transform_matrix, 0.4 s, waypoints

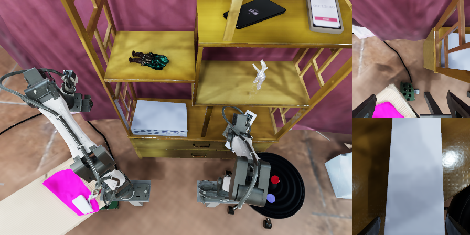R 273 -312 41, 44 -32 -84, -56 -83 2, 82. L 275 381 311, 49 -1 -87, -1 -100 0, 92. Camera -163 -16 983, 49 1 -87, 2 -100 -1
right matrix: 0.700 -0.560 0.444 0.273 -0.460 -0.828 -0.319 -0.312 0.546 0.019 -0.837 0.041; gripper: 0.082
left matrix: 0.870 -0.009 0.494 0.275 -0.007 -1.000 -0.006 0.381 0.494 0.002 -0.870 0.311; gripper: 0.092

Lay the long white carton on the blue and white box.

right matrix: 0.677 -0.564 0.472 0.331 -0.461 -0.826 -0.325 -0.351 0.573 0.002 -0.820 0.035
left matrix: 0.869 -0.009 0.495 0.275 -0.007 -1.000 -0.005 0.381 0.495 0.001 -0.869 0.312
